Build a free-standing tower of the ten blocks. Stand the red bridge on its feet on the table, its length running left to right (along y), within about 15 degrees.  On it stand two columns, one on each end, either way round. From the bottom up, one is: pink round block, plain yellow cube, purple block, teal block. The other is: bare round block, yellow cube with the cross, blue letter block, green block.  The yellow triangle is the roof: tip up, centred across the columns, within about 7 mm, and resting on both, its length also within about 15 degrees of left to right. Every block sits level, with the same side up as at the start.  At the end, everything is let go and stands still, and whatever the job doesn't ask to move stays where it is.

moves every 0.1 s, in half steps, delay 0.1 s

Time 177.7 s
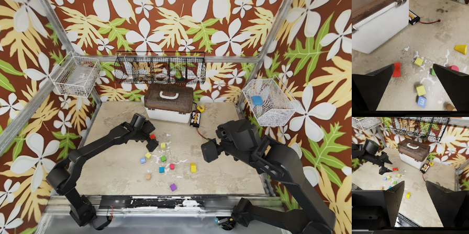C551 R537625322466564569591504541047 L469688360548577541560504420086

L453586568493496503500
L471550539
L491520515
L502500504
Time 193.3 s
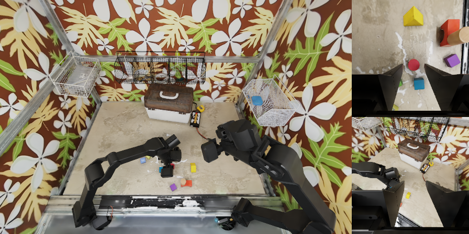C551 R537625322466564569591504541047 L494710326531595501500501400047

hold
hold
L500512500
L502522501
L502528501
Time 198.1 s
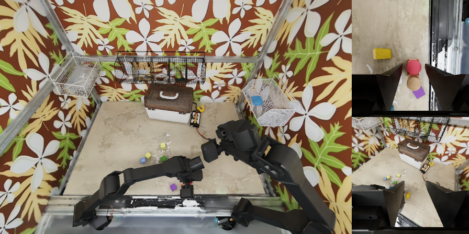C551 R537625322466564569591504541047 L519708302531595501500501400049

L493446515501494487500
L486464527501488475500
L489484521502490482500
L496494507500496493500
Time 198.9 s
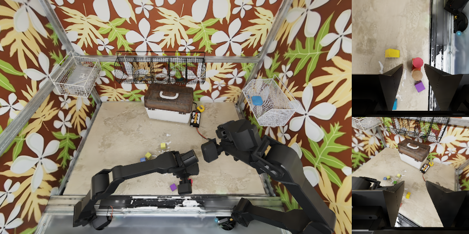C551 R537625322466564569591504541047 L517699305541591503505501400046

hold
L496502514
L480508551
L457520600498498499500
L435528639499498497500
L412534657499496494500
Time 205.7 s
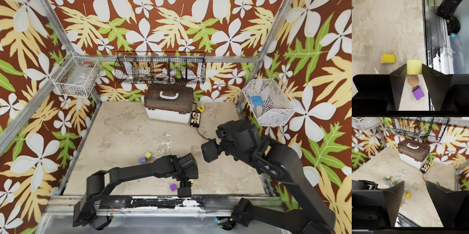C551 R537625322466564569591504541047 L519701302550587502500502400035

L500494500500500500507
L498468499500500500510
L500442500
L486446510500486500500
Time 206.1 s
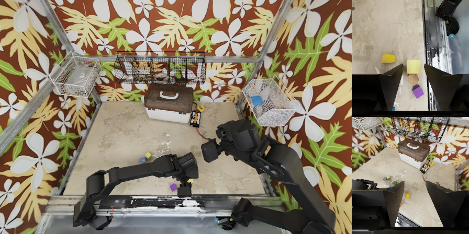C551 R537625322466564569591504541047 L519699302549587502500502400046

L474464519499472502500
L480488513498480503500
L492498505499492502500
hold
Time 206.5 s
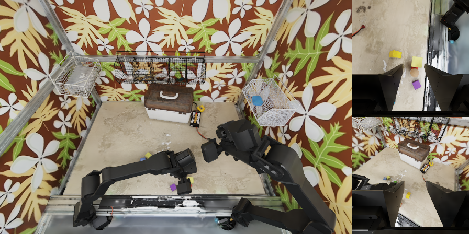C551 R537625322466564569591504541047 L516691305548587507512502401046

hold
hold
hold
L491504515500496500500
L464514551499480502500
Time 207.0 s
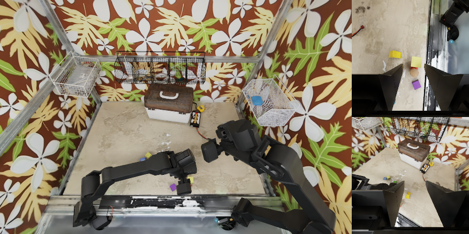C551 R537625322466564569591504541047 L516691304548587507512502401046

L423530594497460505500
L384544623496444507500
L350554628496436507500
L330556619496430507500
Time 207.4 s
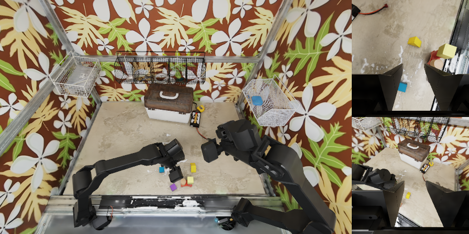C551 R537625322466564569591504541047 L499697324541589519540501408046

L323556595496432507500
L335552570497438505500
L369542541498452503500
L416526521498470503500
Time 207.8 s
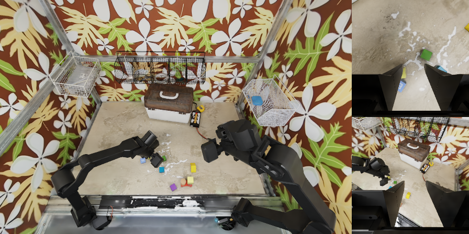C551 R537625322466564569591504541047 L469706341528591531573501432046

L466510505499488502500
L493502500
hold
hold
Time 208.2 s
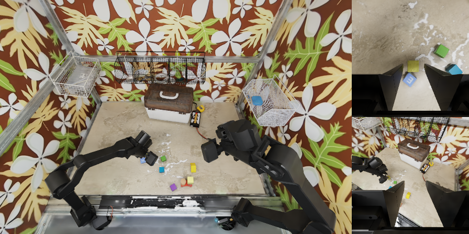C551 R537625322466564569591504541047 L459709344522591534581502442046

hold
L500512500
L500524500
L500528500
L499528497
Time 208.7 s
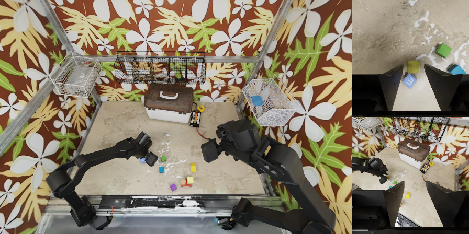C551 R537625322466564569591504541047 L459712344523591534581502442046

L499524497499502502487
L500518500500502500487
L499508502500500500483
L498504499498500499489
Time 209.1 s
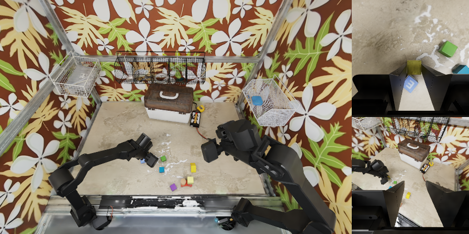C551 R537625322466564569591504541047 L459715344523591534581502441031

L500488500500500500492
L499480497499500502493
L501454498500500500494
L499436502500500500494
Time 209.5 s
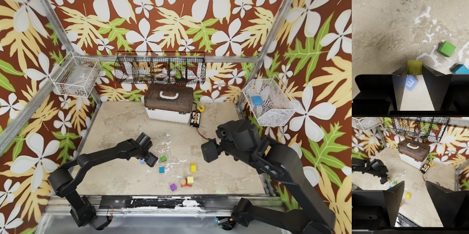C551 R537625322466564569591504541047 L459713343522592533581502441027

L500410500500500500504
L500390500
L500392500
L501410498
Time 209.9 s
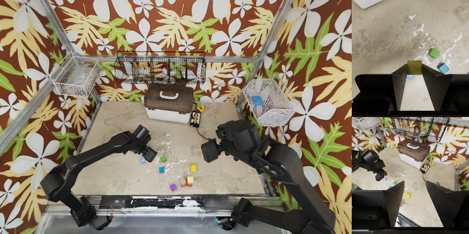C551 R537625322466564569591504541047 L459695344522592533581502441027

L501452498
L500482500
hold
hold
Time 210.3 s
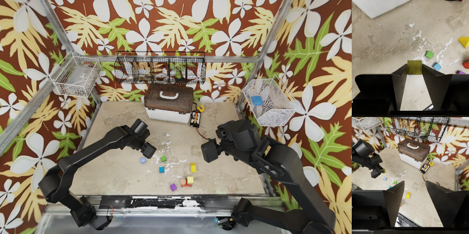C551 R537625322466564569591504541047 L459686344522591534581502441027

L518500494500508500500
L561498477500528500500
L616500449500554500500
L656502418500574500500
L674506386500584500500
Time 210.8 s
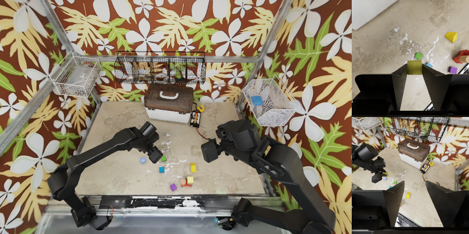C551 R537625322466564569591504541047 L475686337530592527564502423027

L670510363500586500500
L647512358500580500500
L611512374501566498500
L566510416501542498500
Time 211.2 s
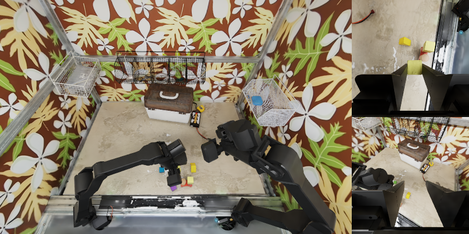C551 R537625322466564569591504541047 L505688310540592506512501401027

L525504464500518500500
L503500495
hold
hold
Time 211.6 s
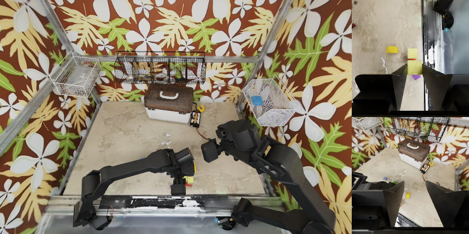C551 R537625322466564569591504541047 L510689302540592501499502400027

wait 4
L500510500
L500522500
L500526500
L500524500
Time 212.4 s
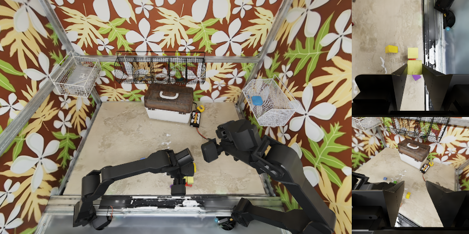C551 R537625322466564569591504541047 L510692302540592501499501400027

L500524500
L500524500
L500522500
L500524500
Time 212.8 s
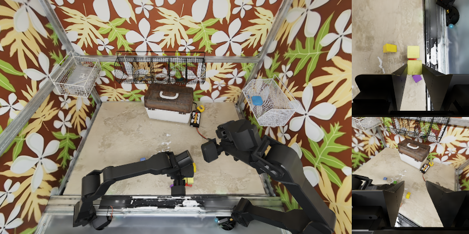C551 R537625322466564569591504541047 L510696302540592501499501400027

L500522500
L499522502
L500514500
L500510500
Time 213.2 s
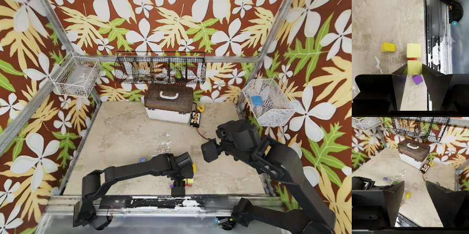C551 R537625322466564569591504541047 L510700302540591501499502400027

L500504500500500500514
L498504499500500500506
L498498499500500500516
L500494500500500500507
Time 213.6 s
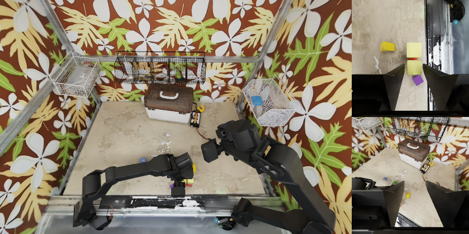C551 R537625322466564569591504541047 L510701302540591501499501400039

L500466500500500500511
L498442499
L471440489501488494500
L443448479504474490500
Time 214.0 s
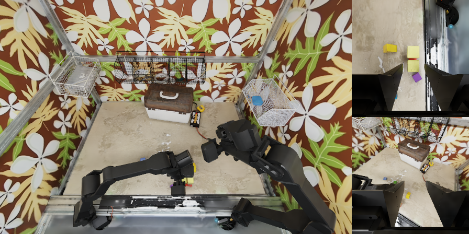C551 R537625322466564569591504541047 L509694302541591501500501400047

L456474487501480494500
L486492496501494498500
hold
hold
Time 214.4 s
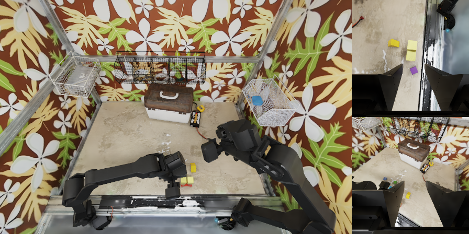C551 R537625322466564569591504541047 L503688300544589507510503401047

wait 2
L499506502500496500500
L500518500501488498500
L498538499503480495500
L497552498504474490500
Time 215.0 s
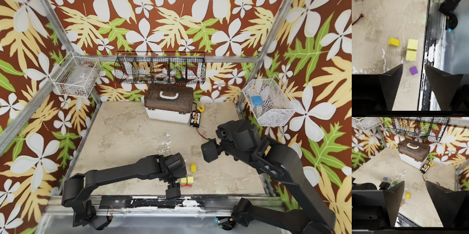C551 R537625322466564569591504541047 L503690300544589508513503401047

L490560496503468488500
L484562495503466488500
L480558495504466486500
L477550495502468485500
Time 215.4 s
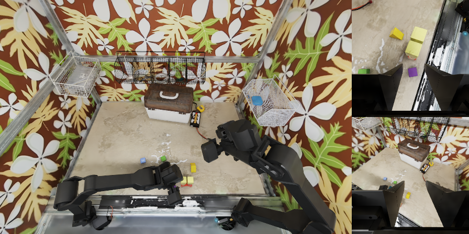C551 R537625322466564569591504541047 L501703299548585522536504407047

L479536496501474487500
L484522495500484493500
L492508497
hold
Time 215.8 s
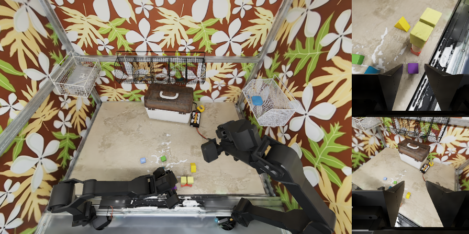C551 R537625322466564569591504541047 L498709298550581530550501414047

hold
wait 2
L500510500
L499522502
L500528500
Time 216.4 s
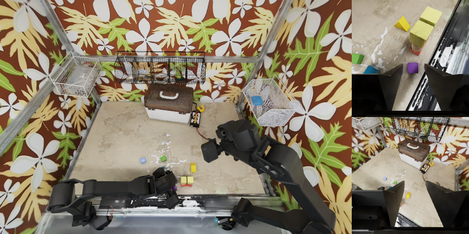C551 R537625322466564569591504541047 L498710298550581530551501414047

L500528500
L500528500
L502526501
L501520498500500500487
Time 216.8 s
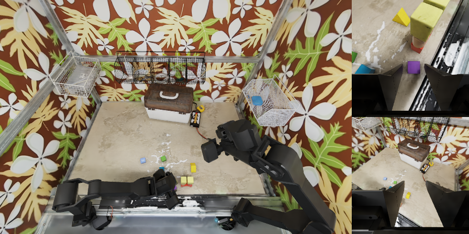C551 R537625322466564569591504541047 L498716298550581530551501414047

L501512498500500500487
L500504500500500500483
L501502498500500500489
L500488500501500498492
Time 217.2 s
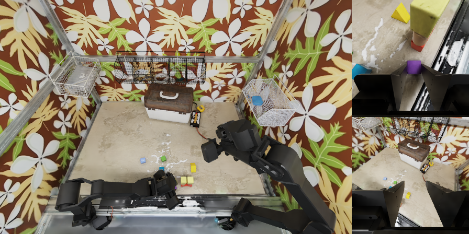C551 R537625322466564569591504541047 L498718298550581531551501414028

L498480499500500500493
L500454500500500500493
L501436498500500500493
L503408499
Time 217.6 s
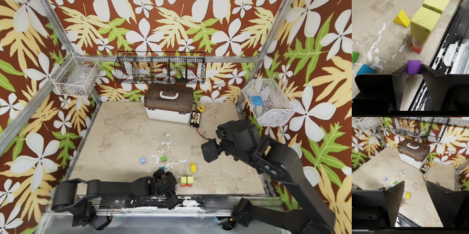C551 R537625322466564569591504541047 L498712298550581531551501414027

L500390500
L500414500
L501448498
L512472500500514500490
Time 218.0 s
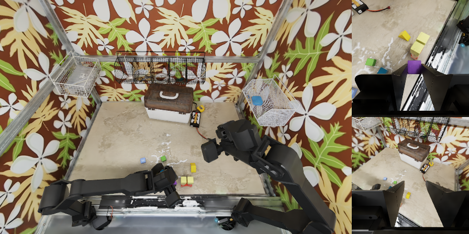C551 R537625322466564569591504541047 L498695298550581531551501414027

L526474504500526500490
L537476504500534500504
L539474505500534500500
L541470506501534498500
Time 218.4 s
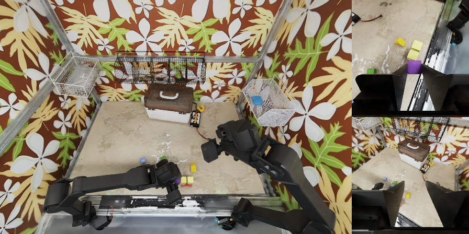C551 R537625322466564569591504541047 L503690299554581522536501407026

L542470505500532500500
L542470507500532500500
L542470507500532500500
L531478507501528498500
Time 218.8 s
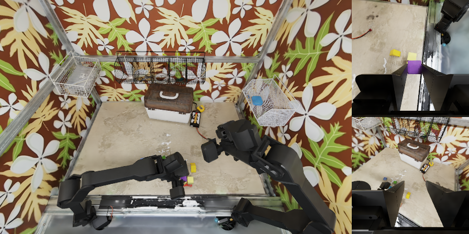C551 R537625322466564569591504541047 L511684301558581509514501401027

L522484502503526499500
L512492500500514500500
L504498500
hold
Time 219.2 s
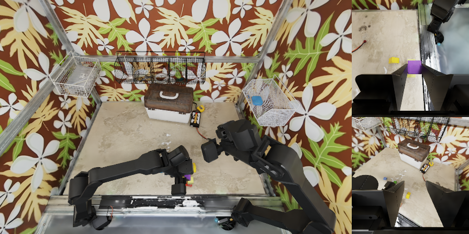C551 R537625322466564569591504541047 L514681301559581501499502400027

hold
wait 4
L504508500
L511516502
L512522503
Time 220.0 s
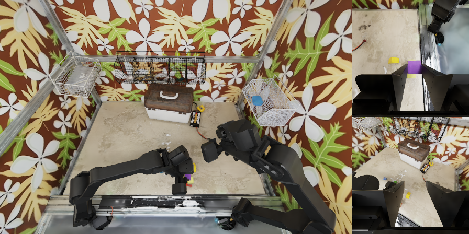C551 R537625322466564569591504541047 L515682301559581501500501400027

L512522503
L511524502
L510524504
L508524503
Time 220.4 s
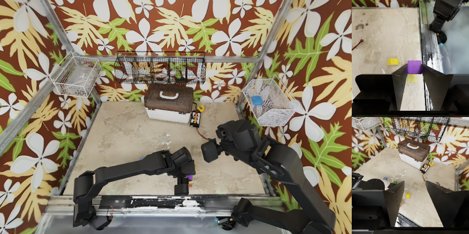C551 R537625322466564569591504541047 L517687302559581501500501400027

L507524504
L508526503
L506526501
L502516501
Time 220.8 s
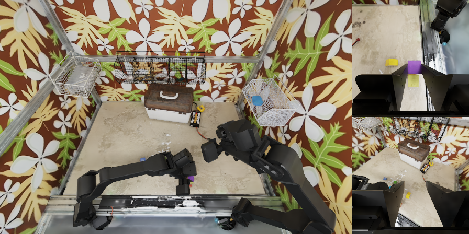C551 R537625322466564569591504541047 L519692302559581501500501400027

L500514500
L502514501
L502512501
L500510500
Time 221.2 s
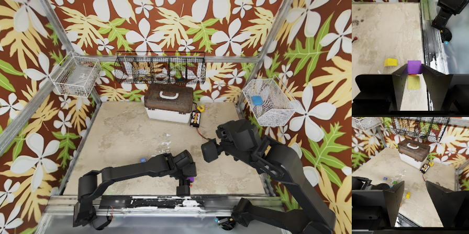C551 R537625322466564569591504541047 L519694302559581501500501400027

L497508501500500500514
L498506499500500500506
L500500500500500500516
L500494500500500500508
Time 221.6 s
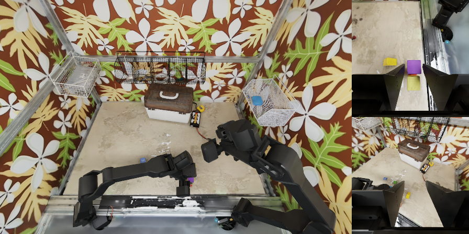C551 R537625322466564569591504541047 L519696302559581501500501400038

L499462502500500500511
L498434499
L500452500
L500484500
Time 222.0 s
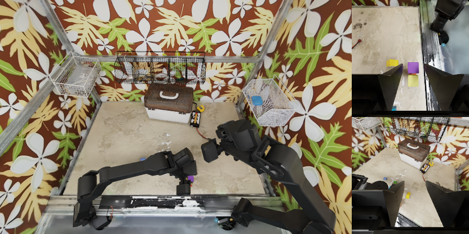C551 R537625322466564569591504541047 L519689302558581501500501400048

hold
hold
hold
L492504509
L471512536501496503500
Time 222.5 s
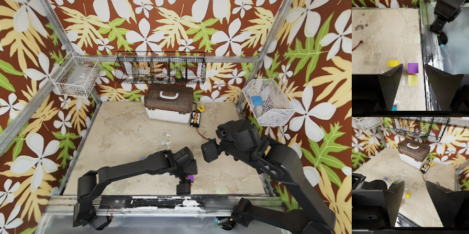C551 R537625322466564569591504541047 L519687302559581501500501400048

L438522570502490504500
L407534593503486507500
L380542602502484508500
L355548601499484509500
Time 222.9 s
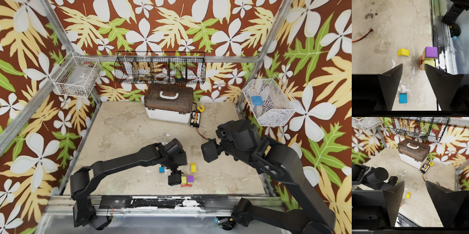C551 R537625322466564569591504541047 L505692317556583506507502400048

L341552590500482507500
L336554571499482506500
L341554548499482506500
L356548528497484505500
